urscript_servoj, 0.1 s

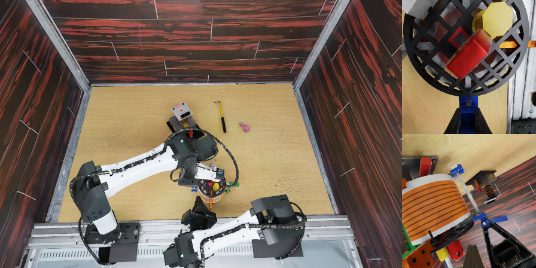R joints 104 106 72 -82 62 -31, 82 -16 153, 90 0 -43, 21 87 44, 0. L joints -61 101 89 -73 4 36, 154 2 152, -4 -10 -99, -99 13 2, 17. Camera -108 -8 936, 50 -3 -86, -3 -100 1
servoj([1.8152, 1.8521, 1.2640, -1.4392, 1.0742, -0.5376]) # right
rq_move(255) # right
servoj([-1.0662, 1.7577, 1.5494, -1.2816, 0.0754, 0.6349]) # left
rq_move(209) # left

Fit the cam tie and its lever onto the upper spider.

servoj([-1.0274, 1.6532, 1.4058, -1.1123, 0.1818, 0.6688]) # left
rq_move(255) # left
